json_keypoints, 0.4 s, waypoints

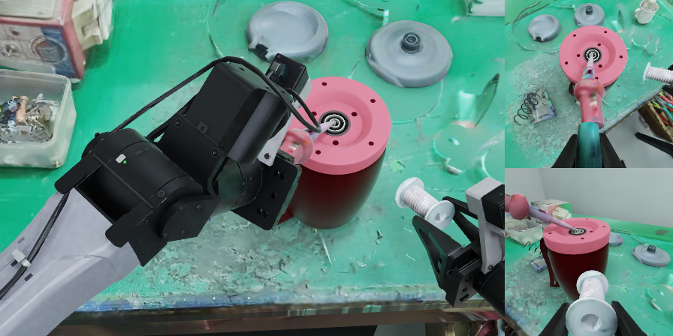R 369 -195 173, 83 54 -16, 54 -84 -1, 41. L 373 -3 269, 57 -34 -75, -53 -85 -1, 21. Camera -2 3 855, 54 2 -84, 1 -100 -1
{"right": {"points": [270.1, -259.7, 191.9, 352.7, -169.4, 172.9, 386.1, -220.9, 172.3]}, "left": {"points": [304.2, 37.9, 358.0, 361.9, -20.8, 268.3, 383.4, 13.9, 268.7]}}

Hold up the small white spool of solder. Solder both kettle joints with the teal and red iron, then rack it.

{"right": {"points": [270.0, -259.6, 191.9, 363.9, -186.8, 172.7, 374.8, -203.6, 172.5]}, "left": {"points": [305.9, 35.4, 361.7, 372.3, -16.9, 276.0, 382.9, 0.1, 276.1]}}
